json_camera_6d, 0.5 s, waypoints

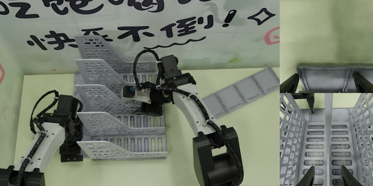R -15 43 1020, -69 30 65, -3 -92 39, 46. L -211 172 1043, 6 37 93, -5 -93 37, 93. Camera 1050, 0 -36 -93
{"right": {"position": [-0.015, 0.043, 1.020], "rotation": [-0.718, -0.247, -0.651, -0.035, -0.921, 0.388], "gripper": 0.046}, "left": {"position": [-0.211, 0.172, 1.043], "rotation": [-0.997, 0.071, 0.031, -0.054, -0.928, 0.370], "gripper": 0.093}}

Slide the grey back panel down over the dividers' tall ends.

{"right": {"position": [-0.015, 0.043, 1.020], "rotation": [-0.718, -0.247, -0.651, -0.035, -0.921, 0.387], "gripper": 0.045}, "left": {"position": [-0.209, 0.174, 1.044], "rotation": [-0.997, 0.074, 0.034, -0.056, -0.927, 0.370], "gripper": 0.094}}
